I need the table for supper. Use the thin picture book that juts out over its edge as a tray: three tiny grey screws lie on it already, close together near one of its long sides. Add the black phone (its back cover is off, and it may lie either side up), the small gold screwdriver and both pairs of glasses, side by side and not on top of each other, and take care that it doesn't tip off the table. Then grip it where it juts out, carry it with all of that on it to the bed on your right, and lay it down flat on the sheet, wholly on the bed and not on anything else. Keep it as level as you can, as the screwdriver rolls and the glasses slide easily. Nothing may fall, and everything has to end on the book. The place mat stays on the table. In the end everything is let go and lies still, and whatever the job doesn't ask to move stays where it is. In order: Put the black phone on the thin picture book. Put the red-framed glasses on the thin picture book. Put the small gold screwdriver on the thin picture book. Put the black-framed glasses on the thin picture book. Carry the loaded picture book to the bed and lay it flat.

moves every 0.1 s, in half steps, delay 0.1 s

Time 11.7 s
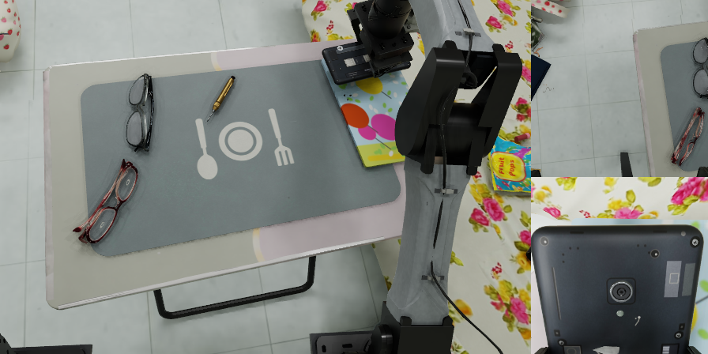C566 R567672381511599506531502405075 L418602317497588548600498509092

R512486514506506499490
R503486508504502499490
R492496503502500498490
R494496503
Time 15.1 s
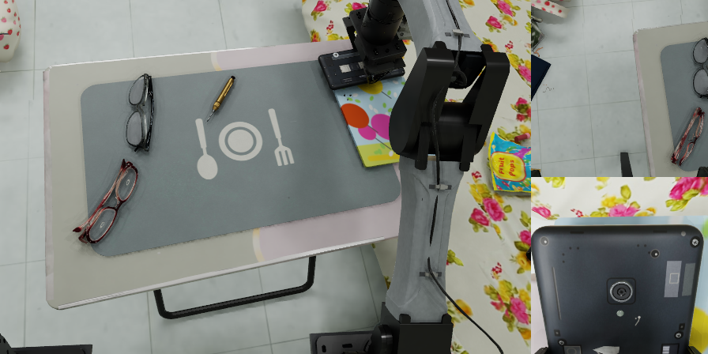C566 R567676381511599504530501405075 L418602317497588548600498509092

R523474506510498498490
R521472507510498498490
R519468505508498499490
R517474505506498497490
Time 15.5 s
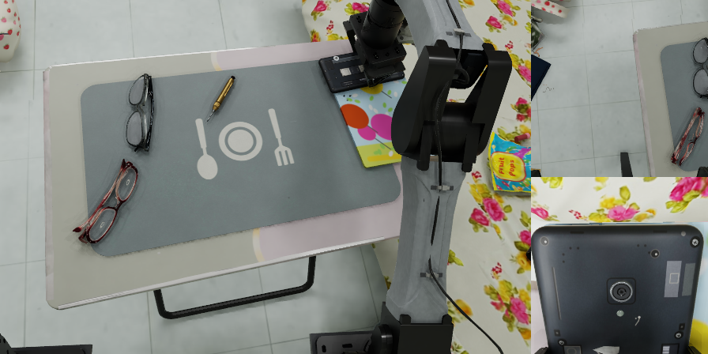C566 R567676381511599505530501405075 L418602317497588548600498509092

R513478504
R511484504504500497490
R509488503
R507492503
R502498502500500498490
R500504500
hold
R504502501
R504502501
R504502501
R504502501
R504502501
R504502501
R504502501
R504502501
R504502501
R504502501
R504502501
R504502501
R504502501
R504502501
R504502501
R504502501
R504502501
R504502501
R504502501
R504502501
R504502501
R504502501
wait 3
R502484500502500498514
R502466498504500499512
R499438496508500499508
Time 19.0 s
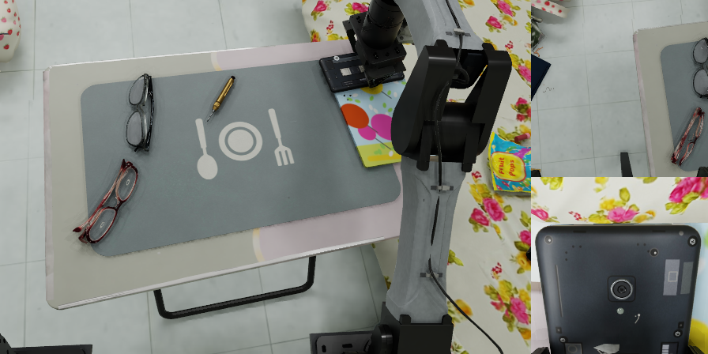C566 R568676381513599505530501405086 L418602317497588548600498509092

R495410495514500502500
R457384483519492507500
R422362468524486510500
R377382443516476514494
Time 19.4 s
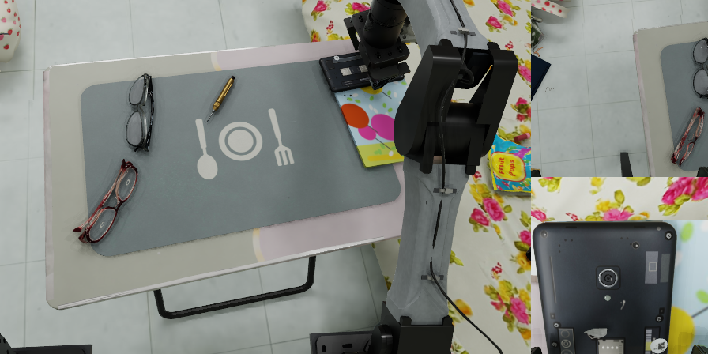C566 R565670378513599507532502405086 L418602317497588548600498509092

R349418427507468517494
R342456410497466517493
R347474405492466515500
R353472402494468515494
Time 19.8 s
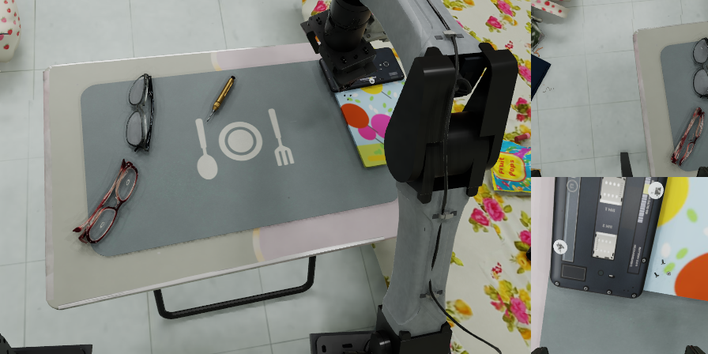C566 R541665365509599506550500413077 L418602317497588548600498509092

R355462406501470516500
R357458405503470518494
R357458403503470518500
R359470401496470515494
